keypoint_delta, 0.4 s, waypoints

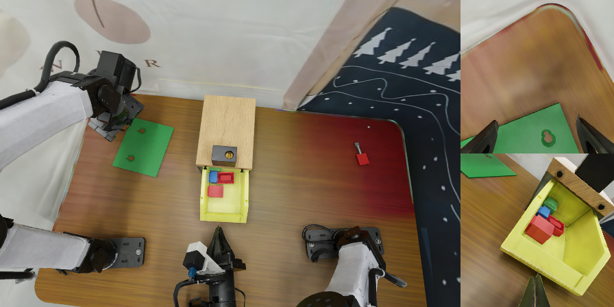R -18 565 -46, -8 34 94, 84 -48 24, 0. L -301 556 256, -34 91 23, 59 2 81, 81. Camera 609, 2 96 27, 100 -2 0

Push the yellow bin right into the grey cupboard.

R513500572499501499499500500 L500500500497500496502500503
